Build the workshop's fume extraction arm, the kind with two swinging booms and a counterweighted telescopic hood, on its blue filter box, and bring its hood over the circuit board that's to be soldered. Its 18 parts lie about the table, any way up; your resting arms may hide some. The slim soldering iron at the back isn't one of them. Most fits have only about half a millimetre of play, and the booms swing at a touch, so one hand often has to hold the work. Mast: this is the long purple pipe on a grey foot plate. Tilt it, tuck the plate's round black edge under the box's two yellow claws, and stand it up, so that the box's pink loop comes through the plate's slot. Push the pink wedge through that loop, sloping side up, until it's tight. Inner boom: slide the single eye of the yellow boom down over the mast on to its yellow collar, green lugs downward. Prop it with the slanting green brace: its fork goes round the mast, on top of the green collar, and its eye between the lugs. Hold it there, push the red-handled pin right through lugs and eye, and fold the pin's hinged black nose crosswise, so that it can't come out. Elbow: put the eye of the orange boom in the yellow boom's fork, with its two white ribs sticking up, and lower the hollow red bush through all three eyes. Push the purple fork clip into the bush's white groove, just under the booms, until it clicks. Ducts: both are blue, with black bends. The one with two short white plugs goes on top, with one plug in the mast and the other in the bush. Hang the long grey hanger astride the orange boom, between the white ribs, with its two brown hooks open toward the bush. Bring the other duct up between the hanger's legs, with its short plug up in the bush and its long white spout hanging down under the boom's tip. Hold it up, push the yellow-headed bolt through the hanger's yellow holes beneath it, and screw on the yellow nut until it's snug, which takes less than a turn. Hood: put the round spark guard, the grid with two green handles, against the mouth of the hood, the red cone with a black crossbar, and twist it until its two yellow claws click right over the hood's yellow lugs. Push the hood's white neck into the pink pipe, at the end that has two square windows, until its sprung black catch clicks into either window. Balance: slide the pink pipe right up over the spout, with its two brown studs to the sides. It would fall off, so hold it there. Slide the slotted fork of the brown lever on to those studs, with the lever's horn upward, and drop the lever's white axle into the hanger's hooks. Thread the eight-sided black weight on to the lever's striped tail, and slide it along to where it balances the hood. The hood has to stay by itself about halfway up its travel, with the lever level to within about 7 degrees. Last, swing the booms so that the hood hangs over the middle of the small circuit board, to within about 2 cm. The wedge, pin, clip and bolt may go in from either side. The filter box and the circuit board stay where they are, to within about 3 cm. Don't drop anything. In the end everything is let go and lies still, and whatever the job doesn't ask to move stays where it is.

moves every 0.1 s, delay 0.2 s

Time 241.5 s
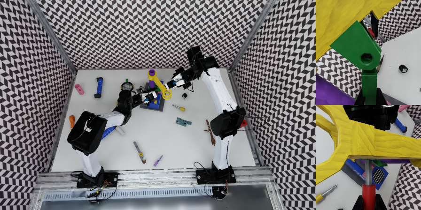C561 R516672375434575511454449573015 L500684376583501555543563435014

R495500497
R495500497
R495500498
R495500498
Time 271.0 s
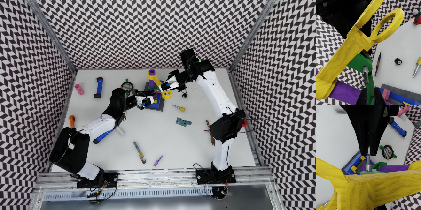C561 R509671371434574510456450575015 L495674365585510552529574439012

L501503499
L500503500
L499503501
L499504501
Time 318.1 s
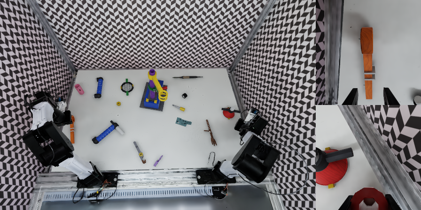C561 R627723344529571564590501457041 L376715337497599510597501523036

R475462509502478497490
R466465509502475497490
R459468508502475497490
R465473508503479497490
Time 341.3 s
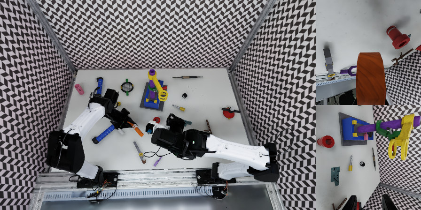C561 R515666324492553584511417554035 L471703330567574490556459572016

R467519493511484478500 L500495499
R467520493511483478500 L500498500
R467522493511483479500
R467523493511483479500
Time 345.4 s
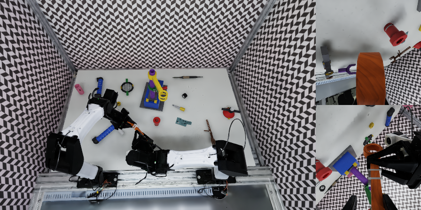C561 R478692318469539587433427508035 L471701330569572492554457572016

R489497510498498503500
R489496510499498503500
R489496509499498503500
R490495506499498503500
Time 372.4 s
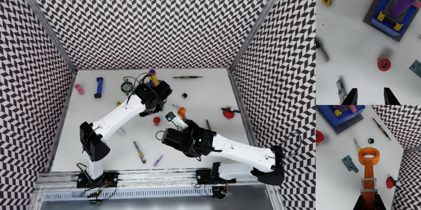C561 R531672322510560579565435541014 L488685344492595531594497533037

R465507510517488478490
R463511513516487477490
R473507511513491482490
R473509514512492483490
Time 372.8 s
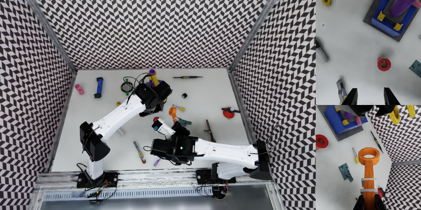C561 R521676322509548587546420539014 L488685344492595531594497533037

R472512517512492482490
R475514517510493483490
R473517519510492482490
R471515521510492483490
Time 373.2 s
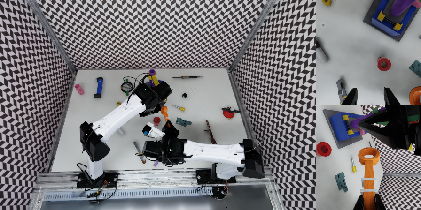C561 R512681325505539592530412536014 L488685344492595531594497533037

R478510518509495486490
R478510518509495487490
R480508516509495489490
R485507514508497490490
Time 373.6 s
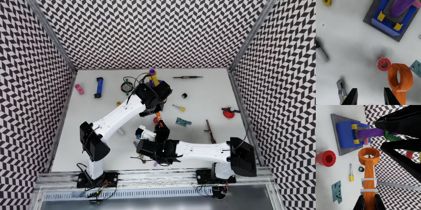C561 R503687329502534594514407533014 L488685344492595531594497533037

R485506512508497491490
R486504511508497492490
R489505510508498492490
R491504510507499493490
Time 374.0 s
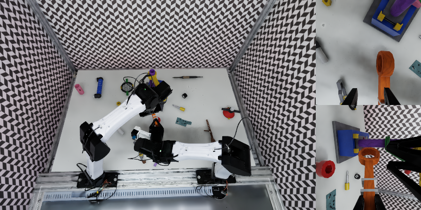C561 R498689332497529596504404529014 L488685344492595531594497533037

R492503508507499494490
R493502507507499495490
R494503506507499495490
R494503506506499495490
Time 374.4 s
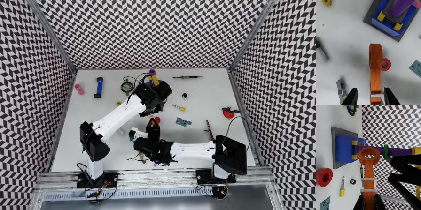C561 R494691334494524597498403524014 L488685344492595531594497533037

R495503505506500495490
R497502504504501497490
R500503503503502497490
R503504503502502498490
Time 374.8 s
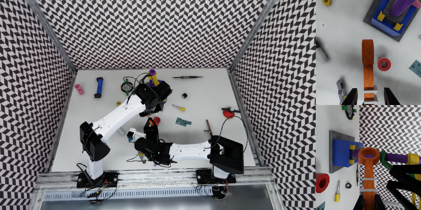C561 R491691335491520598494402519014 L488685344492595531594497533037

R503504503502503498490
R504506502502503498490
R504506502501503498490
R504506502501503498490
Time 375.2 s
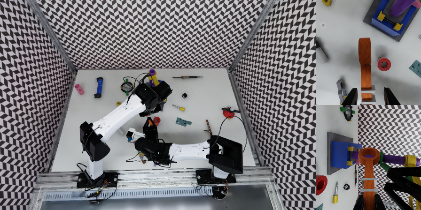C561 R490690335490518598493402518014 L488685344492595531594497533037

R504503502
R503501501
hold
hold
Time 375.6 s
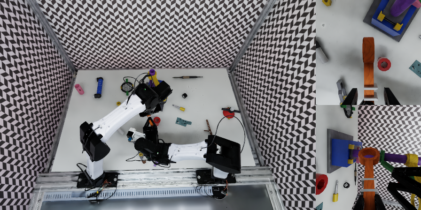C561 R491691336493518598492402517014 L488685344492595531594497533037

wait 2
L500505502
L499510504
L499514505
L498518506500500499500
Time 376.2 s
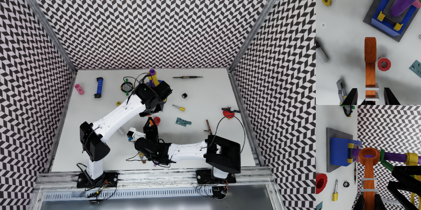C561 R491691336494517598492402517014 L488685344492595531594497533037

L498518507
L498517507
L500509505
L500507504
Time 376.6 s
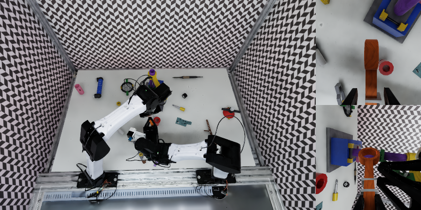C561 R491691336494517598492402517014 L487691345491595530594498534037

L500505504
L498507503
L498505502
L498506502
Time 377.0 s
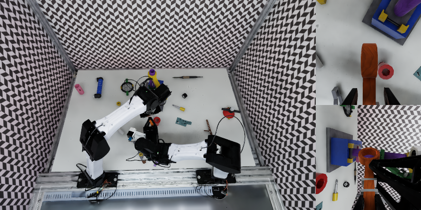C561 R491691336494517598492402517014 L488694346492595531594497534037

L498506502
L498506502
L498504501
hold
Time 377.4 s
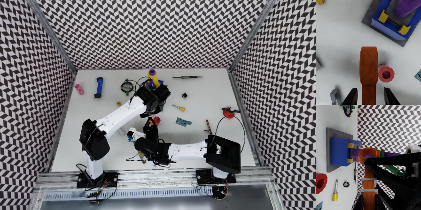C561 R491691336494517598492402517014 L487696347492595531594497534037

hold
L498501499
L498501498
L498499498
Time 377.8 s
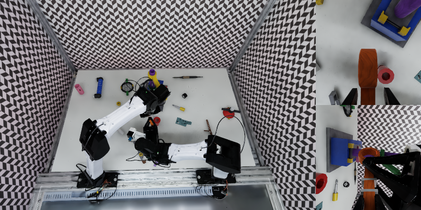C561 R491691336494517598492402517014 L488697348492595532594497534037

L500497498
L500495499
L500494499
L500496499
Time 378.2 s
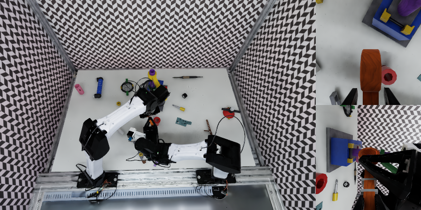C561 R491691336494517598492402517014 L487698348492595531594497534037

hold
hold
hold
L500501500500500501464
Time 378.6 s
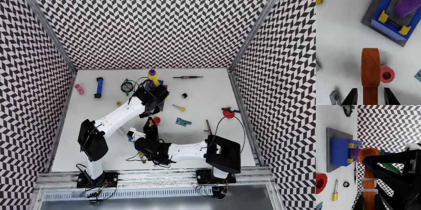C561 R491691336494517598492402517014 L487696347494595531594495533037

L500501500500500501464
L499501500500500501480
L498501500500500502480
L498501499500500502480
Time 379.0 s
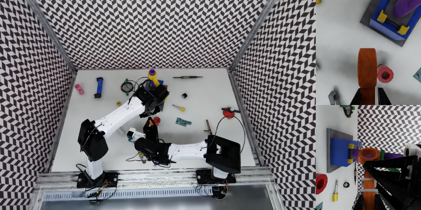C561 R491691336493517598492402517014 L487696348494595532594494533021

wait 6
L498501501
L498501501
hold
hold
hold
hold
hold
L499500501500500501516
L499501501500500501516
L499501501500500501514
L504501500
R499498500 L507501499499501497500
R499498500 L507501499499500496500
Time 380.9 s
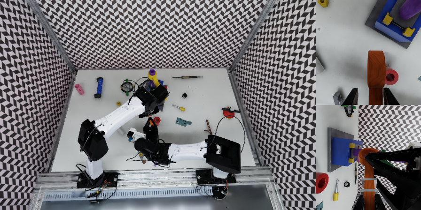C561 R491692335493518598492402517014 L485696348490594532594498534035

R499498500 L507501500499500496500
R499498500 L506501500499500497500
R499498500 L505501500499500497500
R499498501 L504501500
R499498500 L503500500
